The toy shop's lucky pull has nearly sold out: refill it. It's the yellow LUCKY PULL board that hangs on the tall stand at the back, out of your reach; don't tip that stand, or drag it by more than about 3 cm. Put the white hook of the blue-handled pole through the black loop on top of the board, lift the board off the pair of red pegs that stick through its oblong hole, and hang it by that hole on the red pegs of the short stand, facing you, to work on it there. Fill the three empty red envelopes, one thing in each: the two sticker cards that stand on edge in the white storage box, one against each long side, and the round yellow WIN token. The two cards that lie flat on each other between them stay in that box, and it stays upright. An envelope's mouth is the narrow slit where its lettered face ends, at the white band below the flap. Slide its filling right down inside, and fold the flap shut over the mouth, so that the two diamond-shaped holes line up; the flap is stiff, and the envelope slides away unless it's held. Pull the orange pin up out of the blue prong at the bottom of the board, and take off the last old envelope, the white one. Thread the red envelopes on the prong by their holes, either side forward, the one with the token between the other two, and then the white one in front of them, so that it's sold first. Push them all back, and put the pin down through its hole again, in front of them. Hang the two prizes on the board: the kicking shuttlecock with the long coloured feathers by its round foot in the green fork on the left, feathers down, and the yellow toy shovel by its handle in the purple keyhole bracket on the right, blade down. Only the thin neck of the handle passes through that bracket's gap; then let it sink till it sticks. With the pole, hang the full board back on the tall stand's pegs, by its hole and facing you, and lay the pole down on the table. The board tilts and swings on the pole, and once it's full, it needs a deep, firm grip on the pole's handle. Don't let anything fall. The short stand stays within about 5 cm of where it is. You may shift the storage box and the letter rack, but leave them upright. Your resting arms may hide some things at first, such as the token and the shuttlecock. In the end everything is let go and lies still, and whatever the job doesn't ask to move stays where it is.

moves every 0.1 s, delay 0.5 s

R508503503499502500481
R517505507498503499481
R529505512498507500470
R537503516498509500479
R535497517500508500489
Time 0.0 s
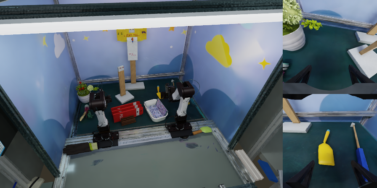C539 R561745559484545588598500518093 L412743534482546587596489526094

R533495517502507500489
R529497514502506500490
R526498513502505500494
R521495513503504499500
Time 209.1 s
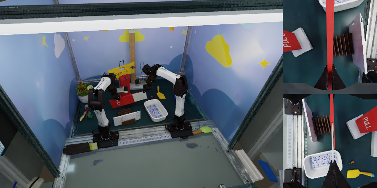C539 R506708515460591496483497598001 L453722506534593512517507402009

R500500500500500500516
R500499499500500500512 L498501499
R500496498 L494504497499500504492
R500496498 L492505497499499505492
R501495499 L492505497499499505492
R495484499504501502500 L494505503504501503492
R490473499507501502500 L497505509509502500492
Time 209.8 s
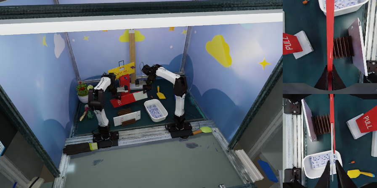C539 R506709516461592496483497598016 L455721507538592513517507402009

R483465505511501509500 L500507512513504497492
R480466511512501515500 L501509514515504495492
R485478516512501517500 L504510515516505492492
R485481517514500519500 L507510516517506490492
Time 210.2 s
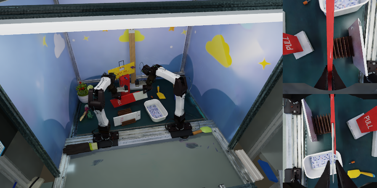C539 R505709515461592496483497598016 L455721507537592513517508402009

R486484514513498518505 L511509516517506487492
R486486513513497518505 L513508516516507486492
R486489515510496516505 L517506517513506483492
R487490516508495514500 L520504518510505482492
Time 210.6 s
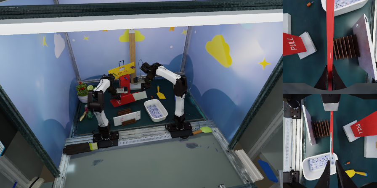C539 R501703515456590501482490598016 L454723509538590520515516402009

R489486519504494513500 L524501518507505480492
R492485519502493512500 L527501516504506479492
R496483519498493511505 L528499516501505478492
R497480519496492511505 L528496515499504478492
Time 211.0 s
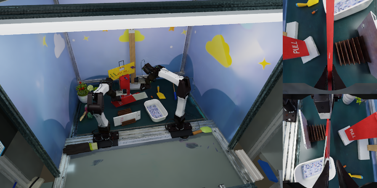C539 R499703517446583509484479597021 L455729512548582531513528405009

R499475518494492511505 L528493514496504478492
R502473514492492511500 L529491513494503478492
R503474513490492511500 L529489513493503478492
R504476512488492511500 L529484514495503478492
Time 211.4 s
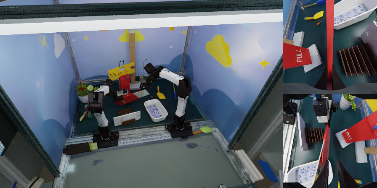C539 R499702521439579509484477596022 L460730516560572533513532406009

R503478512487493511505 L528483514495503477492
R502480512487494511505 L527484513495503477492
R499481512487495511500 L526485512495504477492
R498481514488496512500 L525486511496504478492
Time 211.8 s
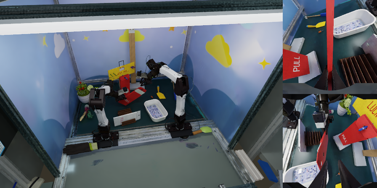C539 R499696529432573502483481597029 L468730520575560529517525405009

R494482517490498513500 L522488509497505478492
R492484519491499513500 L520492507497506478492
R487486516494499514500 L514499504498506479492
R484486513496500515500 L510503503499506480492
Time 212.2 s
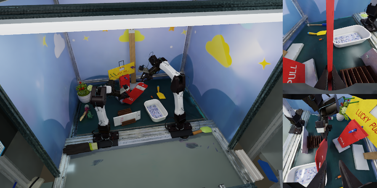C539 R500690536426566493482491598033 L474727524585546525520516403009

R486492508496500513500 L507507500499506482492
R488496506497501512500 L505507500500506485492
R492492504499501510500 L504504498501505488492
R494488501501501509500 L502503498502504492492
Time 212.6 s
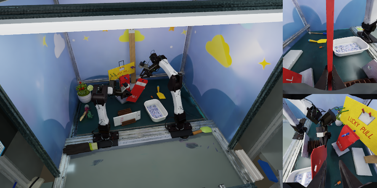C539 R499686543419558487482497598033 L480725528593530522521509403009

R496482500504500508500 L501503497502503495492
R497484497504499507500 L500506498501503496492
R498486497503499506500 L499511497499502497492
R498489497502500505500 L499515497498501498492
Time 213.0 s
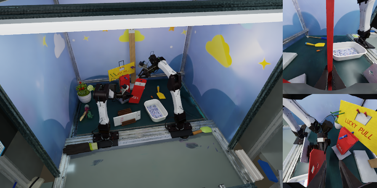C539 R495690545416551484484504599033 L482729529597516518518501402009

R498489497502500505500 L498514496497501498492
R499487497503499505500 L498510497
R499485497504499505500 L498507497
R499484497504498505500 L499506497
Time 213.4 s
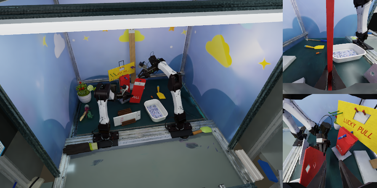C539 R494690546414549485486505599033 L483729529598510516515503401009

R499484497504498505500 L499507497
R499484497504498505500 L499507497
R499484497504498505500 L499507498
R499485497504499504500 L499504499
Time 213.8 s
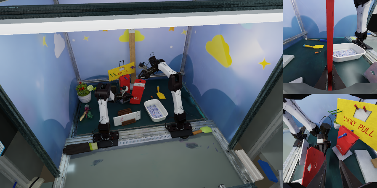C539 R494692546414549485487506599033 L483731529598509515515501401009

R499487498504499503500
R499491499503499502500
R499497500
hold
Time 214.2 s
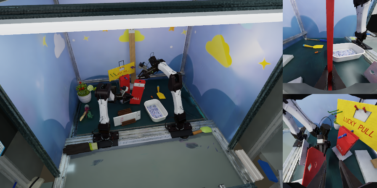C539 R494691546414548485486506599033 L483732528599509514514500401009

R499503501
R500503501
R500503501
R500502501
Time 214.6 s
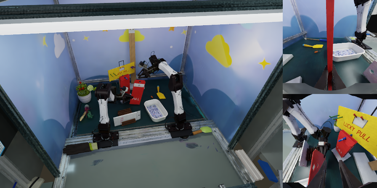C539 R494688545412546486485503599033 L483733528599508514514500401009

R500502501
R500502501
R500503501
R500503501
R500503501
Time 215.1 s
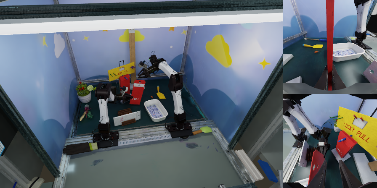C539 R494687545412545486485502599033 L483733528599508514514500401009

R500503501
R500503501
R500503501
R500503501
R497506496500498500500
R495508491501496501500
R496510484501497500500
R498510480500498500500
R502500477
R504489477506500503500
R504490478506501503500
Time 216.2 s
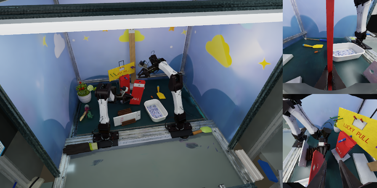C539 R494687545412545486484501599033 L483733528599508514514500401009

R502497477504501503500
R499507481502501501500 L500501502
R498514485 L500501502
R497518490 L500500503
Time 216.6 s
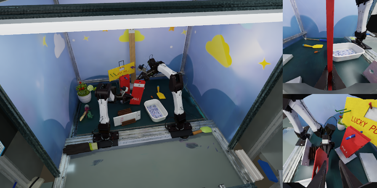C539 R493694539414547481481505598033 L483733528599508514514500401009

R497520493498501499500 L500499504
R497518498498501498500 L500497503
R498514502 L500496501
R499511505 L501495500
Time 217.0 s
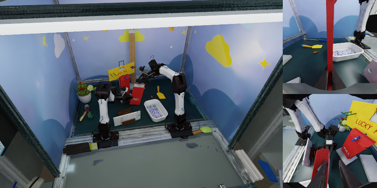C539 R493694534412545483481500598033 L483733527599508513513500401009

R498512507500501499500 L501496500503501500492
R498512509 L501496500503501500492
R497512511 L501496499503501500492
R497510512499502499500 L501496499503501500492
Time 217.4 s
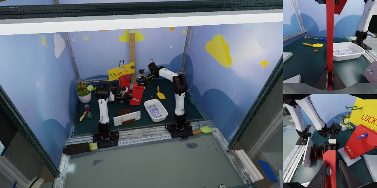C539 R492698531413545481480501598033 L482734528598509515515498401009

R498505510 L501496499503501500492
R499502507 L501496499503501500492
R499501506 L501496500
R500501506 L500496499
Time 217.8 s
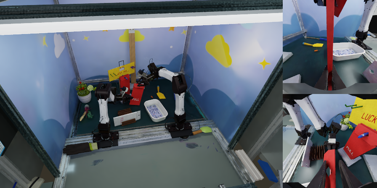C539 R492700532413545481480502598033 L482734528598509515516497401009

R500501506 L500497499
R500501505 L500497499
R499501505 L500497499
R499501504 L500498499
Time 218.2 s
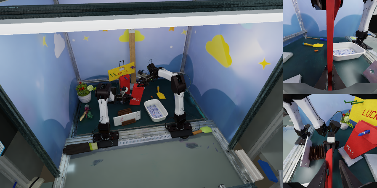C539 R491702533413546480480504598033 L482734528598509515516498401009

R500501503
R500502502
hold
hold
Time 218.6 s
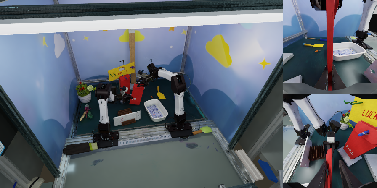C539 R491702533413545480480503598033 L482734529598509515515500401009

hold
hold
hold
hold
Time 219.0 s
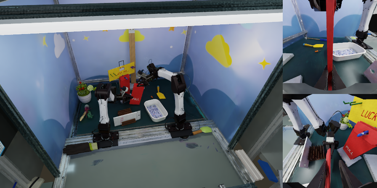C539 R491702534413545481480503598033 L482733528598509515515500401009

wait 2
R506499487497500497500
R511496474494499495500
R516483479498500494500
R521469486502501494500
R517466490503501496500 L500501502
R522463486509500495500 L500503503
R530470481512501491500 L500503503
R536472477516502488500 L491501506497493501492
R538471474519502487500 L482500510496488502492
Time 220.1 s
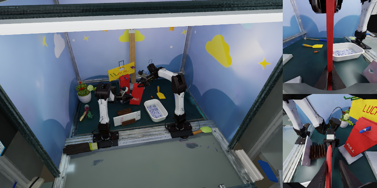C539 R493702532415549482482505598033 L482733528599509514514500401009

R537472473519502487500 L471496511496482503492
R535475473517501488500 L463495511495478504492
R527480478513500491500 L462499507493475505492
R520484481509499494500 L465503506492475505492
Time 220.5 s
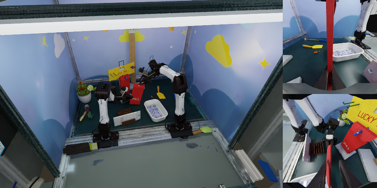C539 R497695532418557489485496599033 L482732528599508513513501401009

R513489484505498497500 L476510503491481503492
R508492485502498498500 L480513501491483502492
R506492484 L481514497491483502492
R505491484 L481512500492485502492
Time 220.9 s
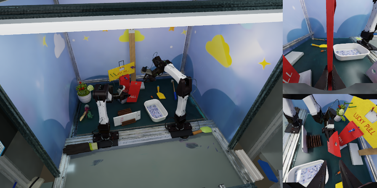C539 R507687529425566506488478597033 L474728531595510528528504404009

R504490483500497501500 L482508505494488502492
R503490483500496502500 L485510508495491502492
R503490485500497502500 L488512508494494501492
R501493490500497502500 L490509508495495500492
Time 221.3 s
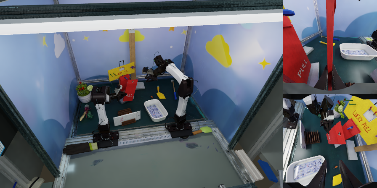C539 R510686528428569511488473596033 L467726531589513543543505410009

R499497494 L490507510496496500492
R498500498 L490507511496497500492
R498501499 L491508512496497500492
L493510509495498500492
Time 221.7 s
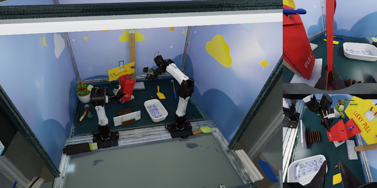C539 R511685526429570511487472595033 L463727531584516552552503415009

L495511505495499499492
R499501502 L496511503495499499492
R499501502 L497511502496499499492
R499501502 L498510502496499500492
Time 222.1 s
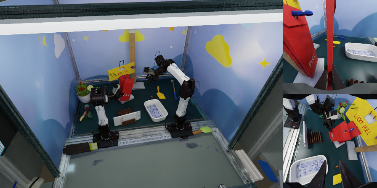C539 R511683524428569510486472595033 L461726533583515554554504416009

R499501502 L498510501496499500492
R499501502 L498508501497499500492
R499501502 L498505501
R499501502 L499503501
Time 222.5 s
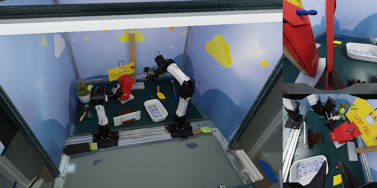C539 R511683524428568509485472595033 L460726535582516555555503416009

hold
hold
hold
hold
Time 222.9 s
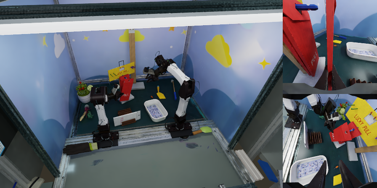C539 R511683524428568509485472595033 L459728535582517554555501417009

hold
hold
hold
hold
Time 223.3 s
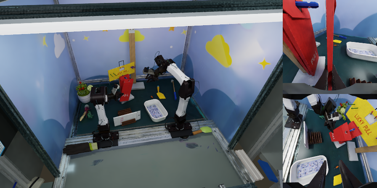C539 R511683524428569509485473595033 L459728535582517555555500417009

L500499505501498499492
L500497508503497499492
L498497510503497498492
L496496509503498498492
L496495509503499498492
L496493509503500498492
L495493509503500498492
L494493508503500498492
L495492508504501498492
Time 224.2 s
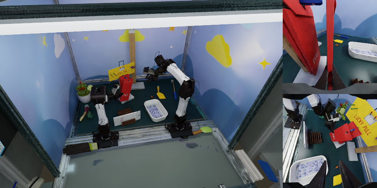C539 R511683524428568509485472595033 L458729537581517557557500418009

L493491510504500497492
L492490513505499496492
L495491512506500495492
L497493511506501494492
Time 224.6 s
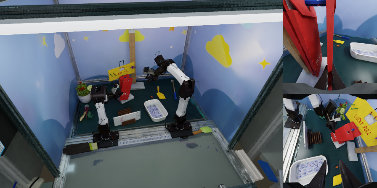C539 R511683524428568509485472595033 L458729539581515557558501418009

L499494510507502494492
L500493506506502495492
L500494503505502496492
L500496501503502497492
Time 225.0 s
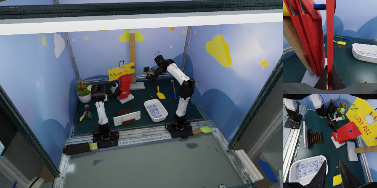C539 R511683524428568509485472595033 L455728543580512558559502419009

L501499501502502497492
L501502501501502498492
L501503501
L501503500500502498492
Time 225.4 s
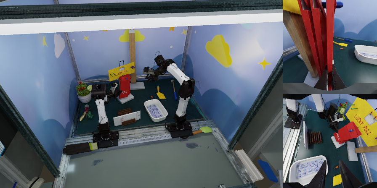C539 R511683524428568509485472595033 L455729547580507559559502419009

L501502499
L501502498
L500502498
L500502498
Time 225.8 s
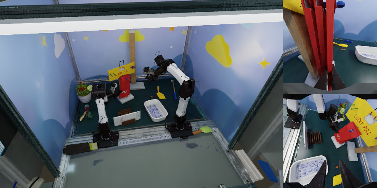C539 R511683524428568509485472595033 L455730548581505559559503419009

L500502498
L500502498
L500501498
hold
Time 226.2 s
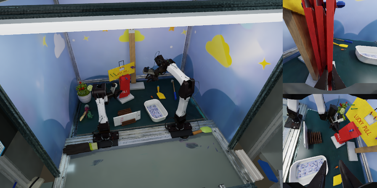C539 R511683524428568509485472595033 L455730549581504558558504419009

hold
hold
hold
hold
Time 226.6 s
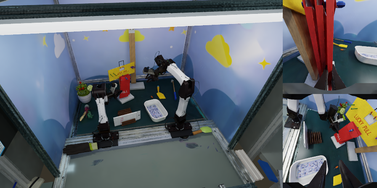C539 R511683524428568509485472595033 L455730549582503558558502418009

hold
hold
hold
hold
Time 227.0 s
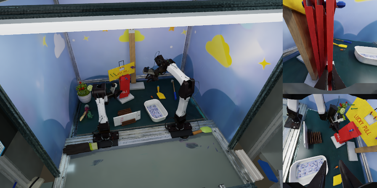C539 R511683524428568509485472595033 L455730549582503558558502418009

L500501499500500500514
L500501499500500500514
L500501500500500500512
L500500500
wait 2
L494510490497501501500
L488520481493503503500
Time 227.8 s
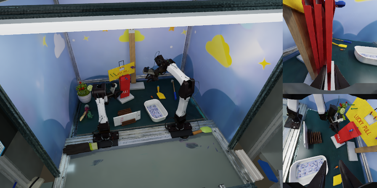C539 R511683524428568509485472595033 L455731548582504558558501418021

L489519481493503503500
L489515475491503505500
L491510467490504507500
L490509463489504508500
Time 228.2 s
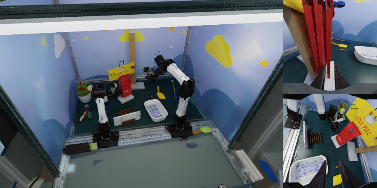C539 R511683524428568509485472595033 L455731548582504558558501418022

L488498455489504513500
L488490446489504517500
L488481442488506521505
L486477443488506523505
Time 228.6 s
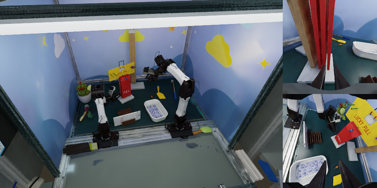C539 R511683524428568509485472595033 L450738544582510557558495418022

L486483442483507525500
L487487438480507525500
L492491436477508525500
L496493436477509524500
